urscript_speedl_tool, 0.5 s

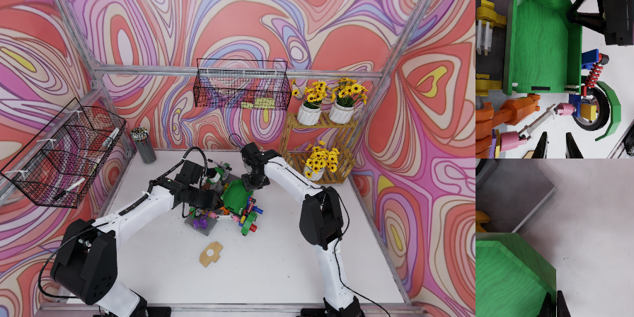R 78 727 534, -9 96 26, 96 1 29, 4. L -51 675 419, 62 75 23, 77 -53 -37, 14. Camera 818, 2 72 70, 100 -2 0

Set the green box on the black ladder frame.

speedl(in_tool([-0.001, -0.002, 0.010, 0.00, 0.00, 0.00]), a=5) # right
rq_move(255) # right
speedl(in_tool([0.000, 0.000, 0.000, 0.00, 0.00, 0.00]), a=5) # left
rq_move(213) # left
